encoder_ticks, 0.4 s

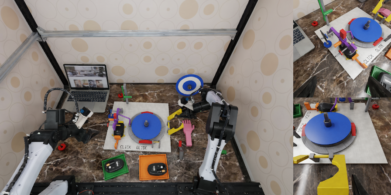R joints -12 126 96 -72 -52 -104, 399 -259 97, 5 80 -59, 100 -6 0, 32. L joints 1 55 46 -43 31 33, 257 221 190, 54 -51 -67, -69 -73 0, 90. Camera -135 -54 879, 65 0 -76, -1 -100 0
1913,3477,3146,1233,1457,861,32,2060,2671,2574,1563,2401,2424,90

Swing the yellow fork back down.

1913,3475,3144,1233,1457,862,23,2060,2671,2574,1563,2401,2424,90
